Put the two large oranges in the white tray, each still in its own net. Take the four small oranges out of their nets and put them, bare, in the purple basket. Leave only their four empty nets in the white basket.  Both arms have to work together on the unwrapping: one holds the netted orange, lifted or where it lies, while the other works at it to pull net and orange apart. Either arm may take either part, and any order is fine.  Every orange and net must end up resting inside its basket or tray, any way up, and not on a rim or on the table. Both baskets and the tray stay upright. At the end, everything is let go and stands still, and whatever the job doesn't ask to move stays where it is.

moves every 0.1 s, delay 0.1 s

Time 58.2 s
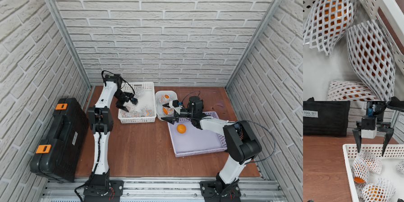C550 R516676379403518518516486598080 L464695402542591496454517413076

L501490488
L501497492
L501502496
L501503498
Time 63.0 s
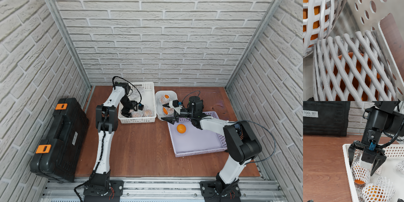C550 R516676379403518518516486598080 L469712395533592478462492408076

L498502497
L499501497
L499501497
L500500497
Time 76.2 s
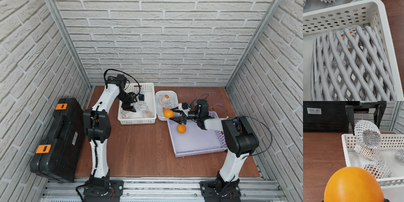C550 R529686380402515514513492599053 L475686395547588504488511401063

R539497490499499490500 L506504542509485504490
R530490494502498494500 L505504532507488503490
R529490491501498494500 L504504533507487503490
R530493489500498493500 L504503537508486503490
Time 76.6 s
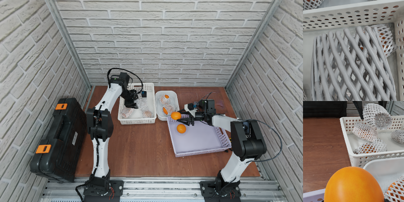C550 R541689379405527517516495599053 L477688403543589513498516401063

R538492490499499491500 L506503543510485504490
R530489494501499493500 L505503535508488503490
R527490493501499493500 L505502533508488503490
R523494491500499493500 L503501532508488503490
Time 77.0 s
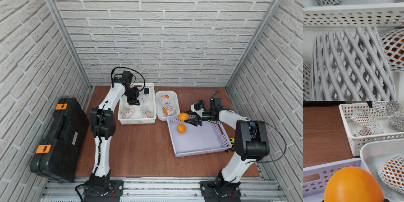C550 R552689377408536517517496598053 L479689411538590522508521403063

R525494494500499493500 L503500533508488503490
R525494497500500494500 L504500530508490502490
R520494498500500495500 L503501526507491502490
R513497498499499497500 L502500521506493501490
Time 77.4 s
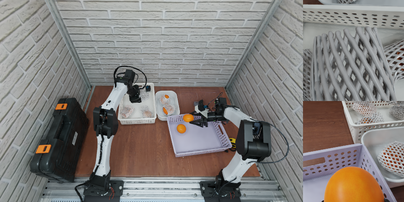C550 R560689375411543517517496598053 L480690417534589529516525405063

R510498499499499498500 L502499520506494501490
R509497502500500498500 L502499519506494501490
R509496503 L503499518506495501490
R509495503500501499500 L503499518506495501490
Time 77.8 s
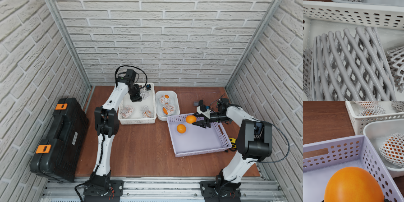C550 R564690374413547516517497599053 L480690420531589532520527406063

R510494504501501499500 L504499518506495501490
R509495505 L503499518506495501490
R506495505 L503499516505496500490
R503494505 L502498514505497500490
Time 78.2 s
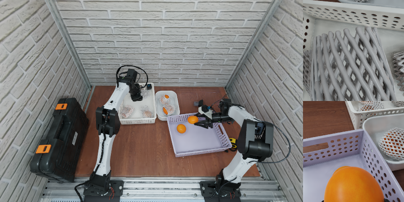C550 R567690373414549517518497598053 L481691422529589534523528407063

R501494505 L502498512505498500490
R501494506 L501498511504498500490
R501494506 L502498510504498500490
R501494506 L502498510504498500490
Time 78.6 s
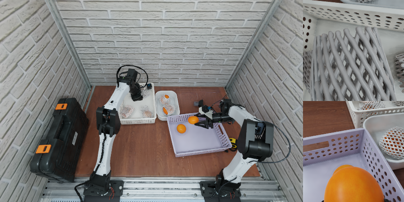C550 R567690373414549517517497598053 L481691423529589535524529407063

R500495505 L501499508504499500490
R499496503 L502500506
R499497501 L501501504
R499497501 L500503501
